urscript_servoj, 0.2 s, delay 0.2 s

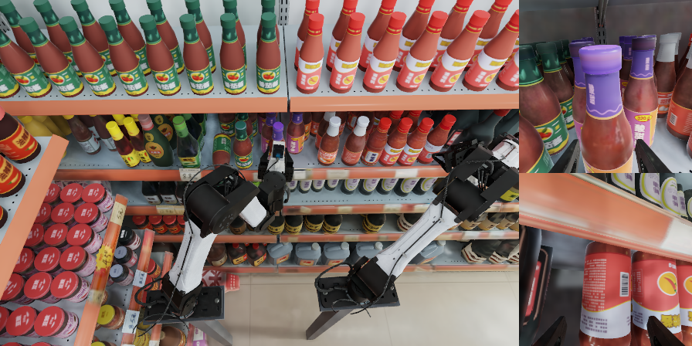R joints -57 133 107 -49 -49 108, 377 -580 92, 73 25 -63, -36 93 -5, 72. L joints -47 122 45 76 -39 3, 402 -52 121, 99 -15 -1, -16 -99 -7, 51. Camera -172 25 881, 55 -2 -84, -7 -100 -2
servoj([-0.9933, 2.3135, 1.8760, -0.8466, -0.8485, 1.8767]) # right
rq_move(60) # right
servoj([-0.8228, 2.1260, 0.7859, 1.3178, -0.6722, 0.0497]) # left
rq_move(118) # left

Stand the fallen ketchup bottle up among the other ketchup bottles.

servoj([-0.9673, 2.0436, 1.4688, -0.6915, -0.7836, 1.6680]) # right
rq_move(58) # right
servoj([-0.8247, 1.8738, 0.6916, 1.2685, -0.6992, 0.0299]) # left
rq_move(119) # left
